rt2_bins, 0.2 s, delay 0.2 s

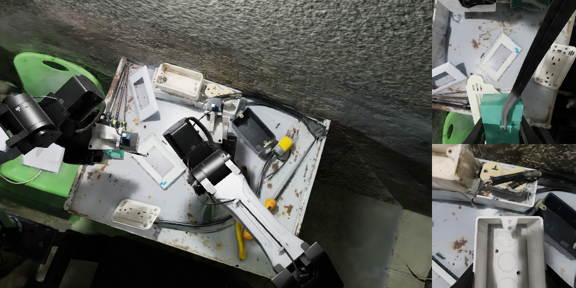R 347 15 82, 54 8 -84, 18 -98 2, 59. L 238 207 174, 9 -34 -94, -98 -20 -3, 36. Camera 108 -72 1121, 21 7 -97, 32 -95 0

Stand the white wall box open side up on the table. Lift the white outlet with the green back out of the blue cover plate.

0 127 130 116 128 127 127 205 130 129 138 111 135 147 255
